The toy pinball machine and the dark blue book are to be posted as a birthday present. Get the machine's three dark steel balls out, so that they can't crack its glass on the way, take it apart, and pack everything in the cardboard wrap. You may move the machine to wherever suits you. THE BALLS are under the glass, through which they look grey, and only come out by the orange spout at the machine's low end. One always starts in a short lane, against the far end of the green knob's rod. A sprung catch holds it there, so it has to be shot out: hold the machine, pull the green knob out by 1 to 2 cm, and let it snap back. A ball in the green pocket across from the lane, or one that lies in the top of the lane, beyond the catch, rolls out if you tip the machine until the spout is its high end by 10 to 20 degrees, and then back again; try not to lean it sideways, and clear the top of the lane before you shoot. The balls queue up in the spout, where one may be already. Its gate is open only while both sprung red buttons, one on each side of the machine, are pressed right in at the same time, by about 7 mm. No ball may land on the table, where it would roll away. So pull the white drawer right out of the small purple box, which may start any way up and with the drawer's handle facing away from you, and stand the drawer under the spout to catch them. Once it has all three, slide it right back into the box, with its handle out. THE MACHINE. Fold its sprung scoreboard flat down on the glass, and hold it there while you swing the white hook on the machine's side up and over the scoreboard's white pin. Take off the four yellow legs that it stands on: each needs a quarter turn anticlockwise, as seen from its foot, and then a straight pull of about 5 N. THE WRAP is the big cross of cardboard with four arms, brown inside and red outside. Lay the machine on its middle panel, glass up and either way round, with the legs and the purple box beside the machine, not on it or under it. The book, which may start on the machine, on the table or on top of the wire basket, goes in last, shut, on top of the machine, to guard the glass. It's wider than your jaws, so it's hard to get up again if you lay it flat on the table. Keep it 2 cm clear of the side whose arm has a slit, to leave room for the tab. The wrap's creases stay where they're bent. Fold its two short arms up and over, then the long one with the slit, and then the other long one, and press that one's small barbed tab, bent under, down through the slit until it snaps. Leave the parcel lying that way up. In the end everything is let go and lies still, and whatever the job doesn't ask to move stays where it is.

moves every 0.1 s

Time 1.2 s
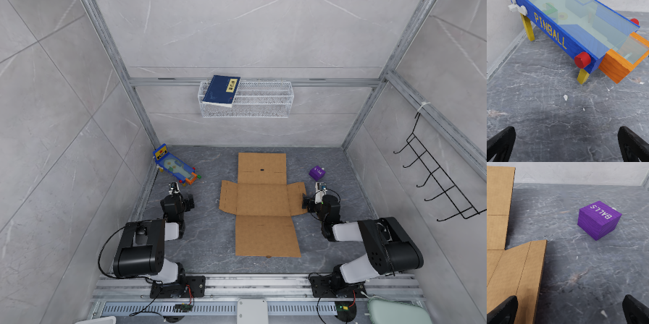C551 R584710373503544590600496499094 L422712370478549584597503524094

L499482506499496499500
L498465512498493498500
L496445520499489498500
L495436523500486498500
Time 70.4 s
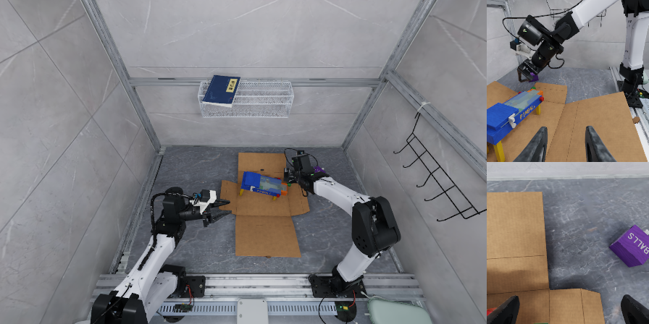C551 R565696394514570570599493487092 L487664331598509517517500401035

R522480520513530504500 L501504503497500500500
R523481519513530504500 L501504503
R523482517513530503500 L501504503
R524486516513530503500 L501504503
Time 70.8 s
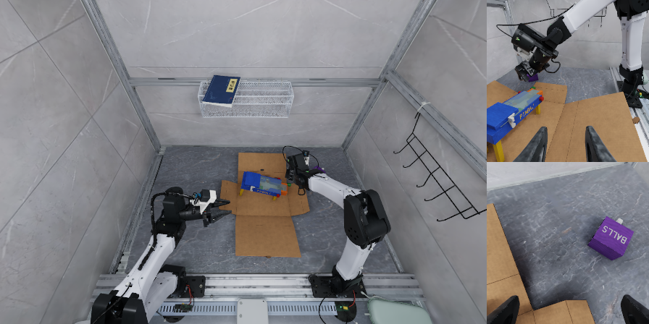C551 R572699397534568565592491461092 L487665331598509517517499401035

R526489515513530502500 L500503502
R527492514512531502500 L500502501
R527494513512531502500
R528497513512531502500
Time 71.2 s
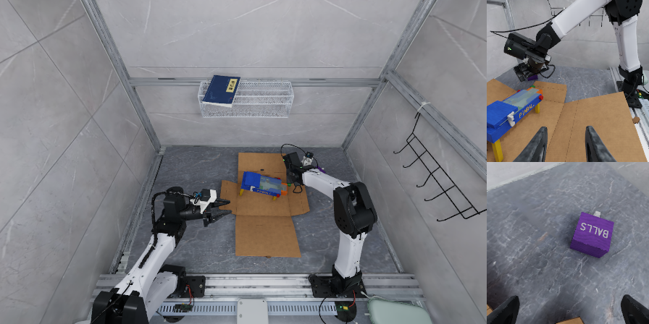C551 R577704399549567556580490441092 L487665332598509517517498401035

R529499511512531501500
R522494508511524501500
R519492509511517500500
R517489511510511500500
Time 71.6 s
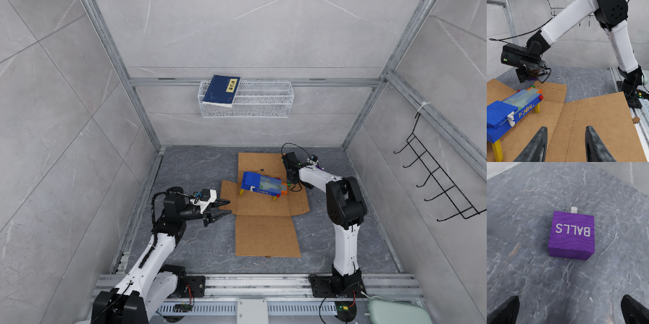C551 R584710399561565544565491425092 L487665332598509517517498401035

R516489515511508500500
R514489517510507500500
R511488517511506501500
R508486518511505501500
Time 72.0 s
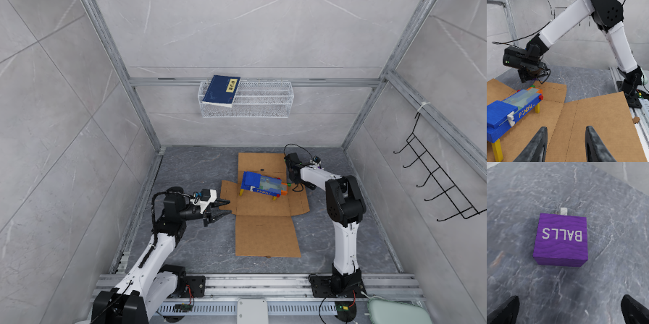C551 R589713399564565540561489421092 L487665332598509517517498401035

R507484519512504501500
R507484519512504501500
R507485520512504501500
R505484519511504500500
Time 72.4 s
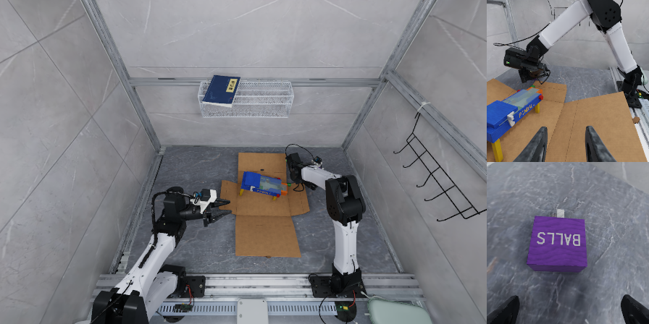C551 R591715400565565539559490420092 L487665332598509517517498401036

R503483518511503500500
R501480517511503500500
R501479515511503501500
R501479515511503500500
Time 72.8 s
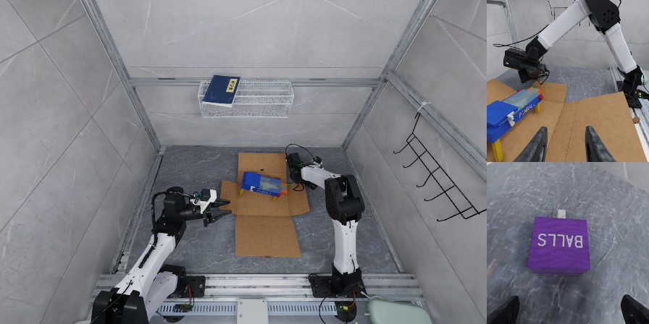C551 R591715401565565539559490420092 L487665332598509517517498401036

R502479514511503500500
R502480514511503500500
R502480514511503500500
R502480514511503500500
R502480514511503500500
R502480514511503500500
R501481513510502501500
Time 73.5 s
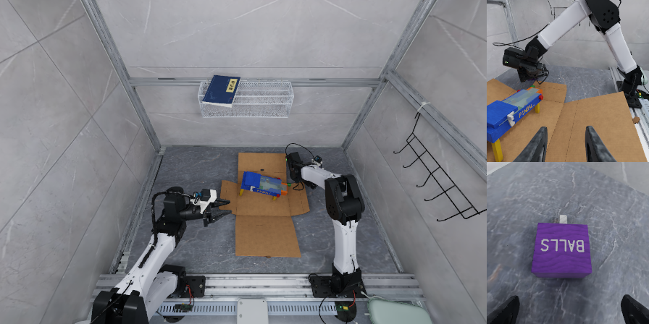C551 R591714403565563541558493419092 L487665332598509517517498401036

R501484510508502501500
R501489506505501501500
R500490504503500500500
R500491503
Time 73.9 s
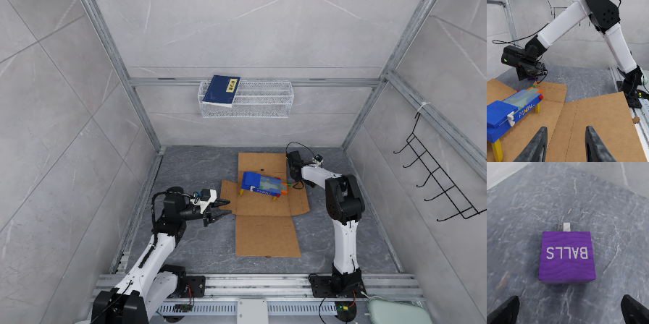C551 R592712404566562543557496418092 L487665332598509517517498401036

R500492503
R500492503
R500492502
R500492502
R500492502
R500492502
R500492502
R500492502
R500492502
R500492502
R500493502
R500493502
R500493501
R500493501
R500494501
R499494501
R499494501
R499494501
R500494501
R499494500
R499494500
R500494500
R500494500
R500495500
R500494500
R499494500
R500494500
R500495500
R500495500
R499495500
R499494500
R499494500
R499494500
R500494500
R500495500
R500495500
R500495500
R500495500
R500495500
R499495500
R505502504
R510510507501500501500
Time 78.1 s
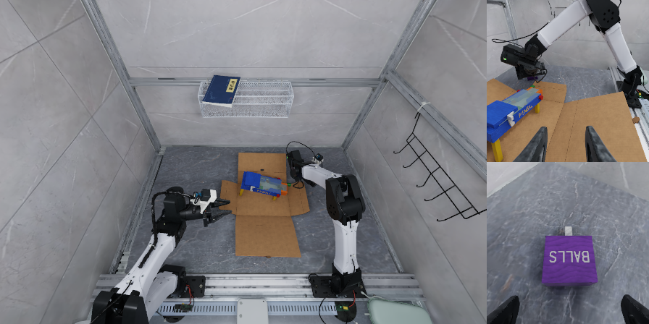C551 R592711405566561544557497418092 L487665332598509517517498401036

R509510507
R510516507
R508522506
R506526506498498501500
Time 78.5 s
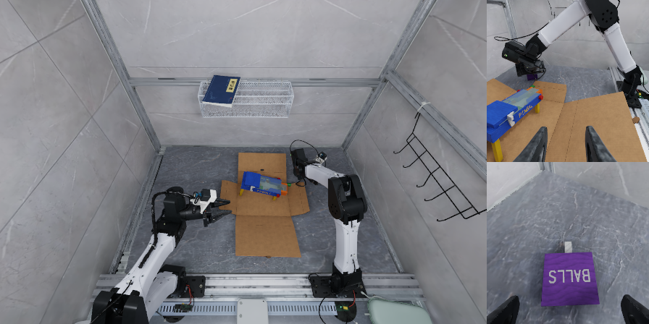C551 R596710408567559545556501417092 L487665332598509517517498401036

R504528503497498501500
R503532502495497501500
R502534500494497501500
R502535501494497502500
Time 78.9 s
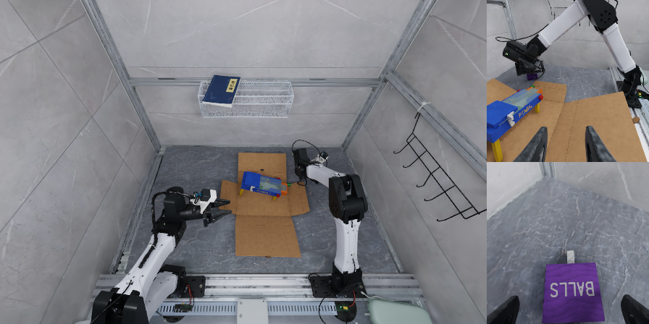C551 R599710410567558547556502417092 L487665332598509517517498401036

R503535500494498502500
R503535500494498502500
R502535501494497502500
R500532500494497502500
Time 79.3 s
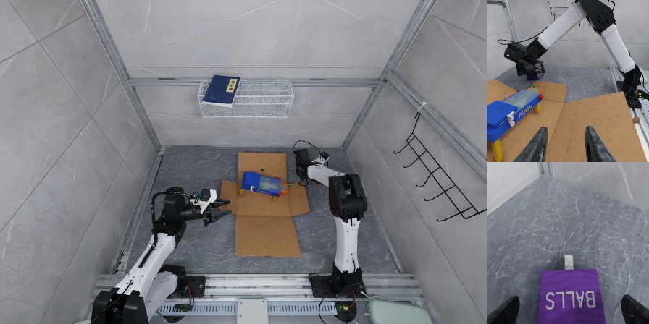C551 R601712411567558546555502417092 L487665332598509517517498401036

R497530499494497503500
R496528498494497503500
R495528497494497503500
R496527497495498503500
